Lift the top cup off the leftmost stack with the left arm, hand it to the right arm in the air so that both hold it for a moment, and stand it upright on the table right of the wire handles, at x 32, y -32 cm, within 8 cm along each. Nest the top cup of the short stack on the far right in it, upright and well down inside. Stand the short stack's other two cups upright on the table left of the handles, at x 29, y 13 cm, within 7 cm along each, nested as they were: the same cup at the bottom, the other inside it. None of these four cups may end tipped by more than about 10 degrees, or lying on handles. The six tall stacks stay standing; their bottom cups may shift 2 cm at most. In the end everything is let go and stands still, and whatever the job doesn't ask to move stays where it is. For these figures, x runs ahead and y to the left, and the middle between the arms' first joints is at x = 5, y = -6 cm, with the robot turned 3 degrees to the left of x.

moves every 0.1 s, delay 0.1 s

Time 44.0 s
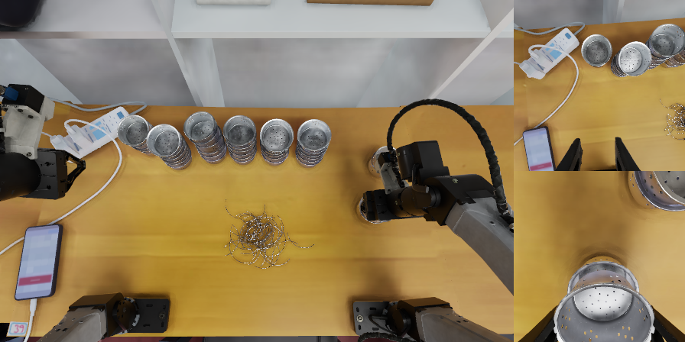C569 R574660288498599516600500508075 L424603293504587549600500493033

R500511503
R500511503
R500512503
R500512503
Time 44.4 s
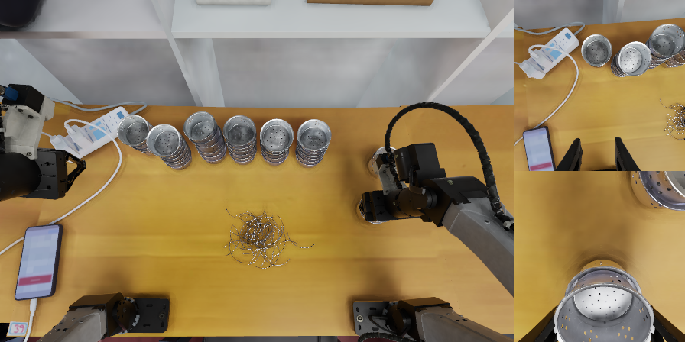C569 R574663288498599516600500508075 L424603293504587549600500493033

R500512503
R500514502
R500500500500500500500
R500500500
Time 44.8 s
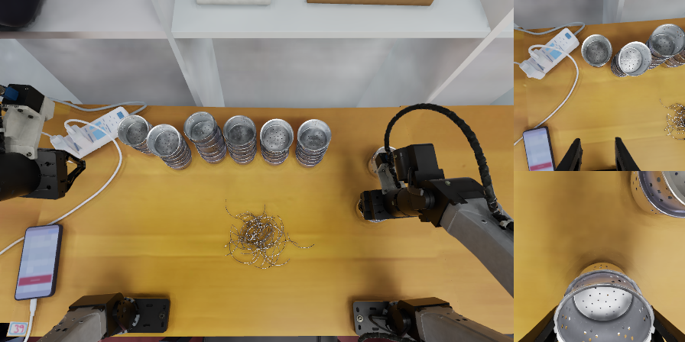C569 R574663290498598518600500508075 L424603293504587549600500493033

hold
hold
R500500499499500500518
R500501499499500500518
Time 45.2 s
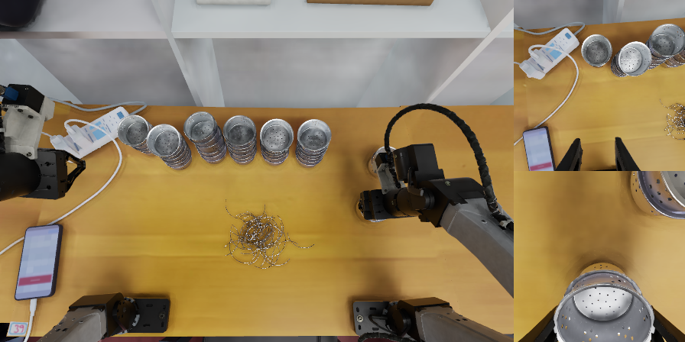C569 R574663289498598518600500508080 L424603293504587549600500493033

R500500500500500500513
hold
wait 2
R500486500
R500473500
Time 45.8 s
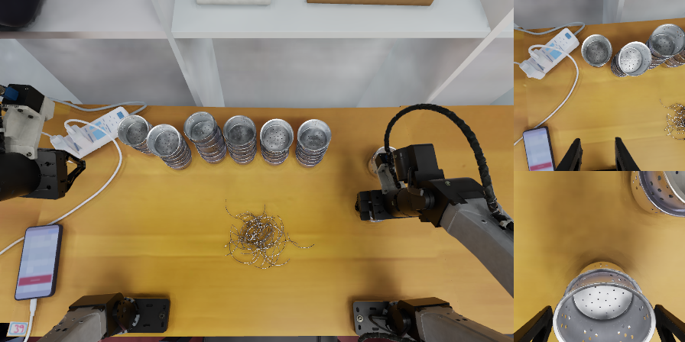C569 R574663289498598518600500508092 L424603293504587549600500493033

R506458512505503500500
R512450523511505500500
R520462531515507500500
R525476533517509500500
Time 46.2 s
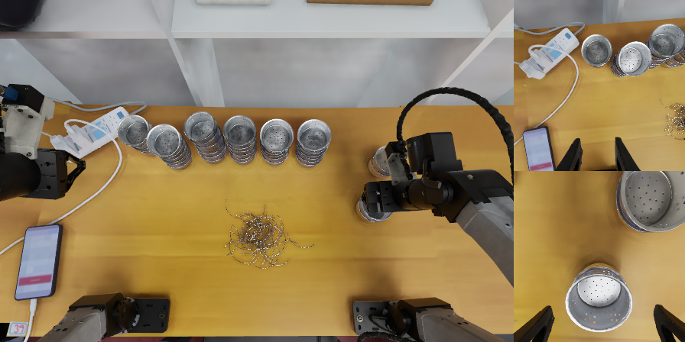C569 R577650294499596526600500504092 L424603293504587549600500493033

R518488526513506500500
R514494531514504499500
R512499533514503499500
R513503534514504499500
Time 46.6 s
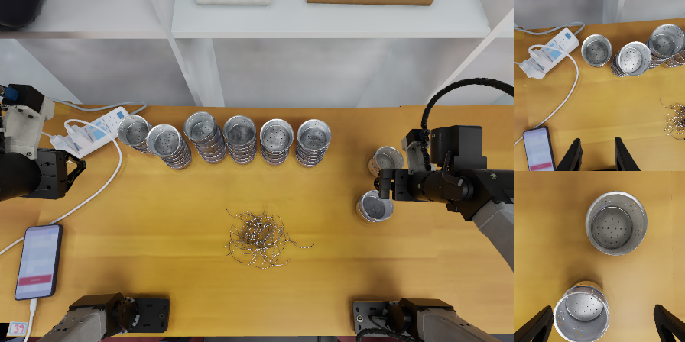C569 R582648301501593537600500496092 L424603293504587549600500493033

R513504531512504499500
R508508526509502500500
R505508522507501500500
R503510519505500500500
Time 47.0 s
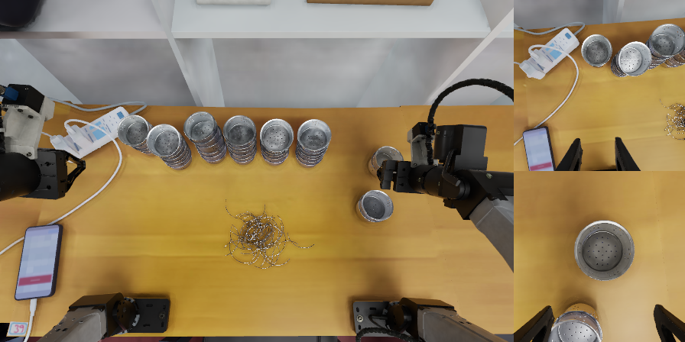C569 R586651307503589544600500492092 L424603293504587549600500493033

R502509516504500500500
R502509515503500500500
R502508513
R502509513
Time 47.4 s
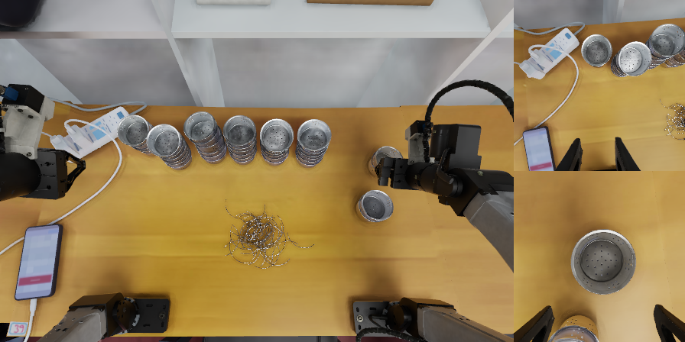C569 R586653310504589546600500492092 L424603293504587549600500493033

R502508512
R502507509
R501505507
R501503506
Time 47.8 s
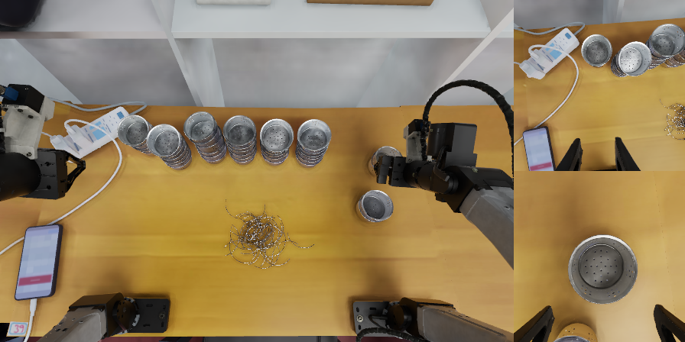C569 R586655311504589546600500492092 L424603293504587549600500493033

R501503506
R501503506
R501503505
R501503505
R501503505
R501503505
R501503505
R500503504
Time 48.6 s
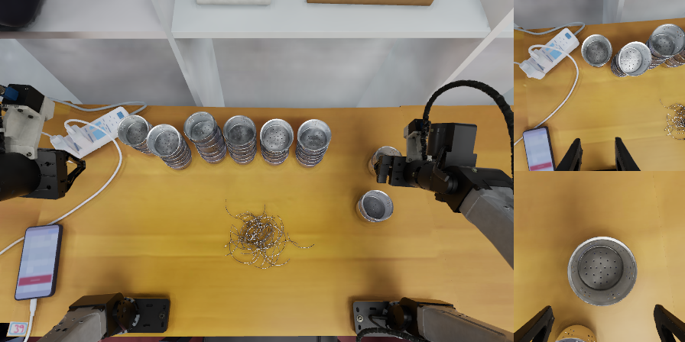C569 R587655312504588547600500492092 L424603293504587549600500493033

R500502503
hold
hold
hold
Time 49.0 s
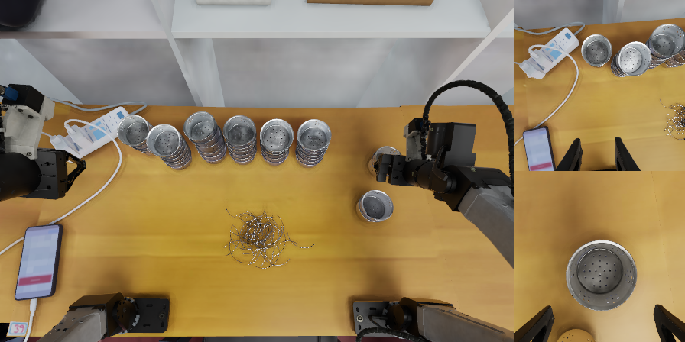C569 R587655313504588547600500492092 L424603293504587549600500493033

hold
hold
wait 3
R500510507
R500518513
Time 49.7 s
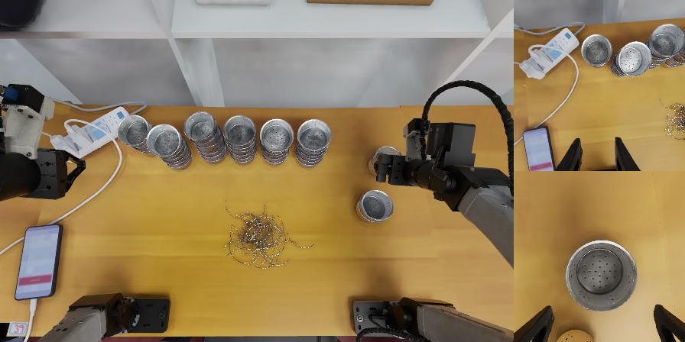C569 R587656313504588547600500492092 L424603293504587549600500493033

R500523516
R500519516
R500510515504500500500
R500506513504500500500
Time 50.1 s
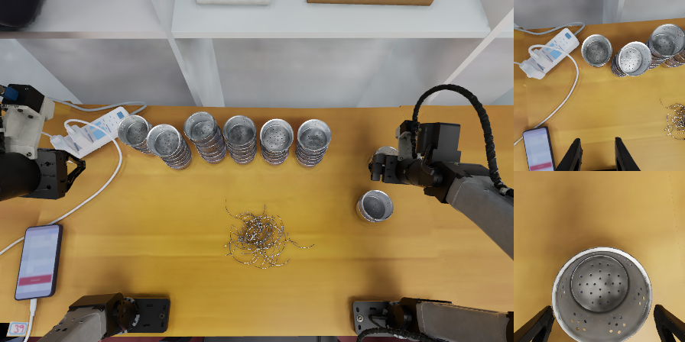C569 R587664316504589545600500492092 L424603293504587549600500493033

R500505511503500500500
R500506509
R500506508
R500505508
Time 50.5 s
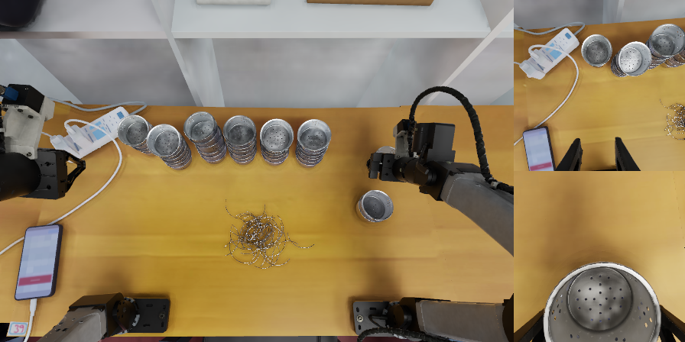C569 R587667319504589546600500492092 L424603293504587549600500493033

R500505508
R500505508
R500502506
R500499505
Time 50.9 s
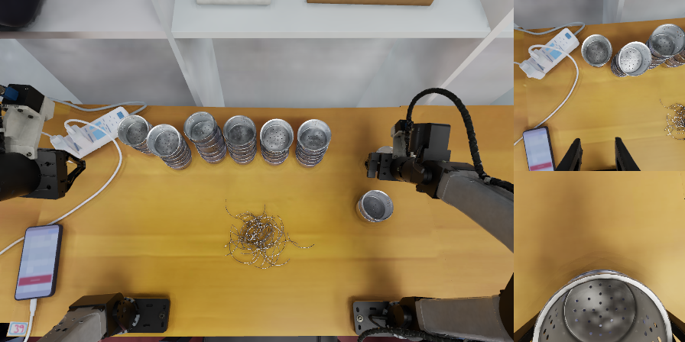C569 R587669320504589546600500492092 L424603293504587549600500493033

R500497504
R500497503
R499498503
R499498503
R499498502
R499498502
R500498502
R499498502
R499498502
R499498502
R499498502
R499498502
R500498502
R499498502
R500498502
R500498502
R499498502
R500498502
R500498502
R500498502
R500498502
R500498502
R500498502
R500498502501500500494
R499498502501500500494
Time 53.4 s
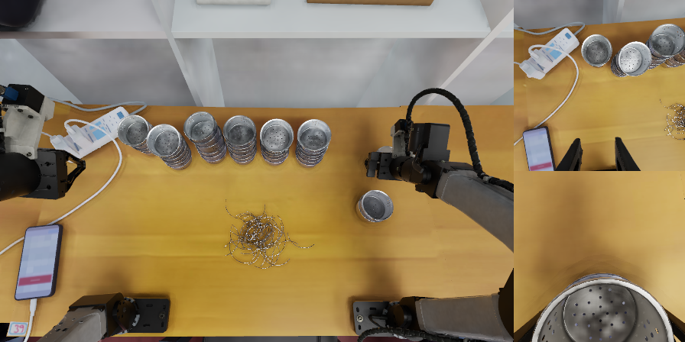C569 R587669320504588547600500492090 L424603293504587549600500493033

R499498502501500500489
R500498502501500500489
R500498502501500500489
R500498502501500500489
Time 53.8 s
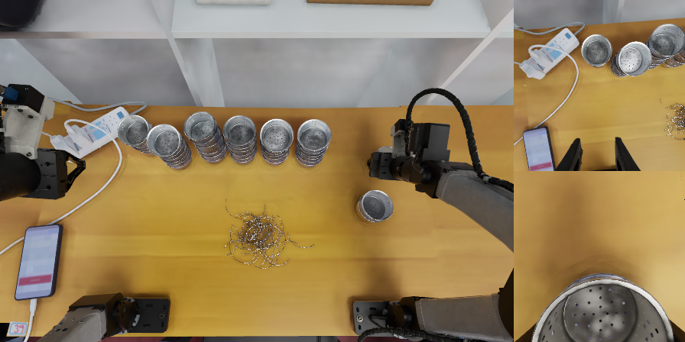C569 R587669320504588547600500492077 L424603293504587549600500493033

R500498502501500500489
R499498502501500500494
R499498502501500500494
R500483504505500500494
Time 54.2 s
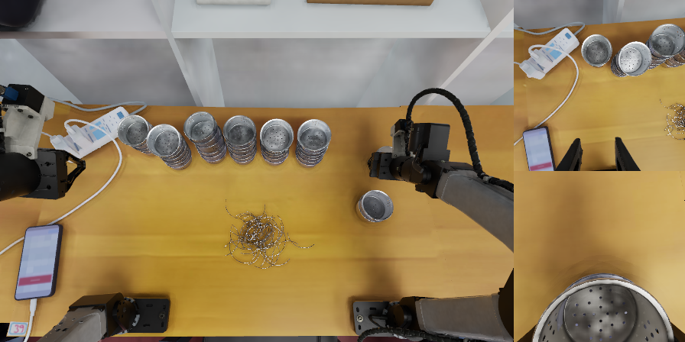C569 R587669320504588547600500492076 L424603293504587549600500493033

R500468507509501500504
R495447501505500500500
R490431494500499500500
R479442485498496500500
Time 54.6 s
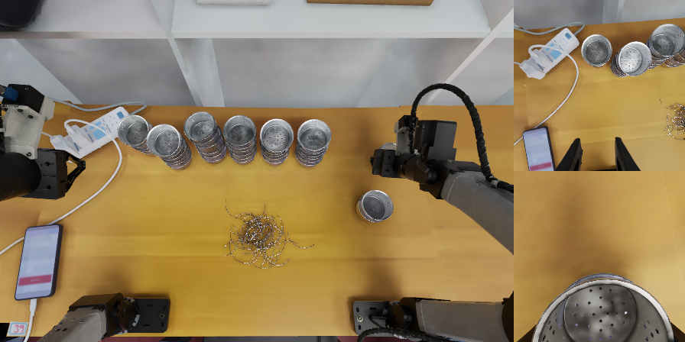C569 R587658322504586551600500492076 L424603293504587549600500493033

R468464474495494500500
R461489462492494500500
R474500468492497500500
R476499471495498500500
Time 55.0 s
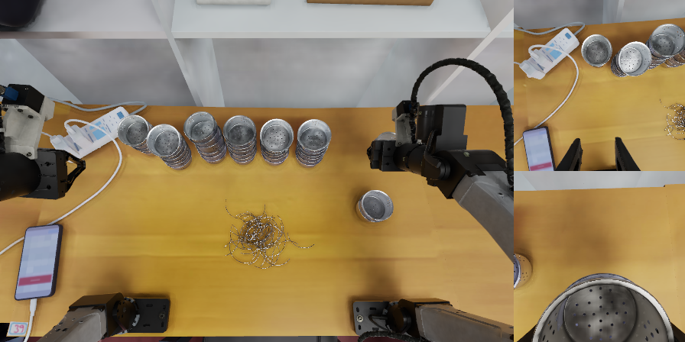C569 R575647318498586550600500502076 L424603293504587549600500493033

R474497472497497499500
R468495470498496499500
R474495476498497499500
R477496477498498499500
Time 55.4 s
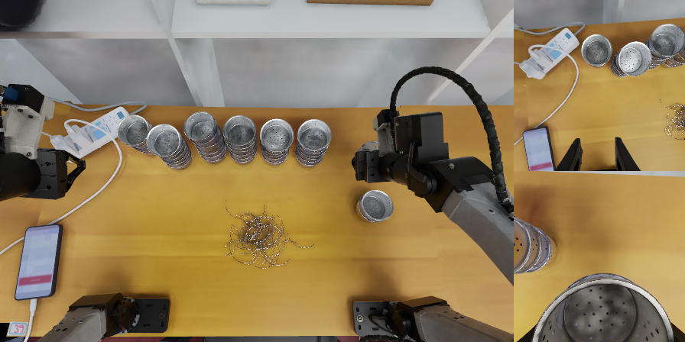C569 R564646311495587549600500510076 L424603293504587549600500493033

R475497477498498499500
R468496474499497499500
R476496479
R478497481500499499500
